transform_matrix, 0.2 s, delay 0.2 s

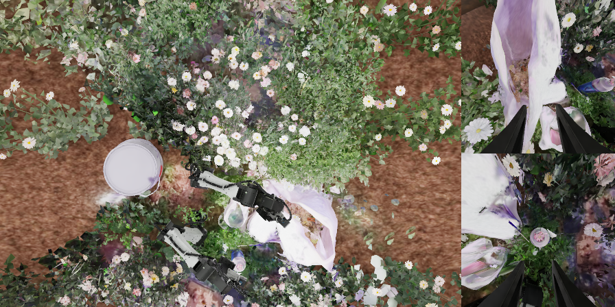R 170 -271 314, 48 -22 -85, -41 -91 0, 40. L 362 -17 391, 52 -51 -69, -70 -72 0, 43. Camera 126 266 2015, 2 -2 -100, 100 0 2
right matrix: 0.776 -0.414 0.476 0.170 -0.354 -0.910 -0.216 -0.271 0.523 -0.001 -0.853 0.314; gripper: 0.040
left matrix: 0.495 -0.698 0.518 0.362 -0.481 -0.716 -0.506 -0.017 0.724 0.001 -0.690 0.391; gripper: 0.043

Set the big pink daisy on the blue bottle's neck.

done
